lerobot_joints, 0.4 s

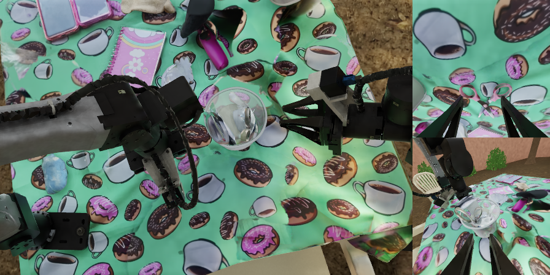R joints 45 90 22 50 -34 1, 195 -72 114, 16 95 -26, 96 -21 -19, 27. L joints -59 98 58 -49 0 98, 148 156 31, 0 -2 -100, -40 92 -2, 64. Camera -7 -2 694, 27 11 -96, 3 -99 -11
{"right_j1.pos": 45.0, "right_j2.pos": 90.4, "right_j3.pos": 22.0, "right_j4.pos": 49.9, "right_j5.pos": -34.2, "right_j6.pos": 0.8, "right_grip.pos": 29, "left_j1.pos": -58.7, "left_j2.pos": 97.6, "left_j3.pos": 57.9, "left_j4.pos": -49.4, "left_j5.pos": 0.4, "left_j6.pos": 97.8, "left_grip.pos": 68}

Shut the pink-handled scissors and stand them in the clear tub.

{"right_j1.pos": 36.5, "right_j2.pos": 70.3, "right_j3.pos": 18.8, "right_j4.pos": 32.1, "right_j5.pos": -43.9, "right_j6.pos": -3.3, "right_grip.pos": 100, "left_j1.pos": -58.2, "left_j2.pos": 98.0, "left_j3.pos": 57.1, "left_j4.pos": -48.9, "left_j5.pos": 0.4, "left_j6.pos": 97.6, "left_grip.pos": 68}
